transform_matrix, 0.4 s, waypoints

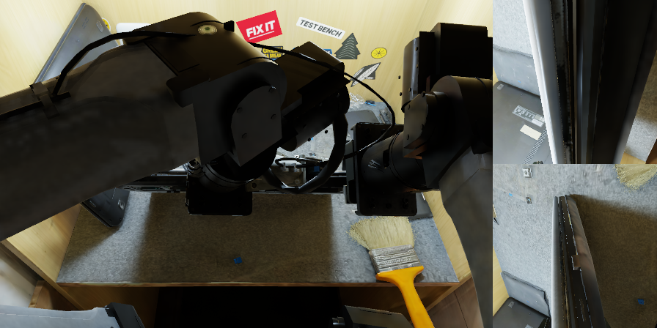R 197 -148 184, 48 12 -87, -87 1 -49, 28. L 190 34 201, 49 19 -85, -87 2 -50, 38. Camera -80 -2 550, 64 -1 -77, -1 -100 1
right matrix: 0.052 -0.874 0.483 0.197 -0.993 0.008 0.121 -0.148 -0.110 -0.485 -0.867 0.184; gripper: 0.028
left matrix: 0.081 -0.866 0.494 0.190 -0.982 0.015 0.187 0.034 -0.170 -0.501 -0.849 0.201; gripper: 0.038

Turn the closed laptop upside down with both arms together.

right matrix: 0.037 -0.870 0.492 0.198 -0.994 0.016 0.104 -0.150 -0.098 -0.493 -0.865 0.179; gripper: 0.000
left matrix: -0.004 -0.869 0.495 0.187 -1.000 0.013 0.016 0.032 -0.020 -0.495 -0.869 0.202; gripper: 0.028
